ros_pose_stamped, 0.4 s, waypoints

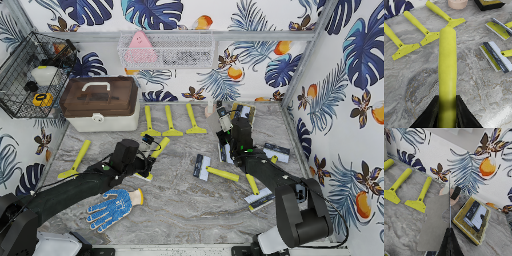R 449 -201 191, 91 18 -37, 30 -89 33, 1. L 326 91 124, 63 -41 -66, -54 -84 0, 23. Camera -128 -61 883, 62 -1 -78, -1 -100 0
right_pose: {position: {x: 0.4489, y: -0.2011, z: 0.1908}, orientation: {x: 0.795, y: 0.226, z: 0.561, w: 0.049}}
right_gripper: {position: 0.0010}
left_pose: {position: {x: 0.3257, y: 0.0914, z: 0.1239}, orientation: {x: 0.875, y: -0.256, z: 0.394, w: 0.117}}
left_gripper: {position: 0.0228}

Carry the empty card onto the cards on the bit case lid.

right_pose: {position: {x: 0.5368, y: -0.2783, z: 0.1824}, orientation: {x: 0.835, y: -0.017, z: 0.534, w: 0.132}}
right_gripper: {position: 0.0000}
left_pose: {position: {x: 0.3560, y: 0.2346, z: 0.0729}, orientation: {x: 0.902, y: -0.156, z: 0.397, w: 0.074}}
left_gripper: {position: 0.0000}
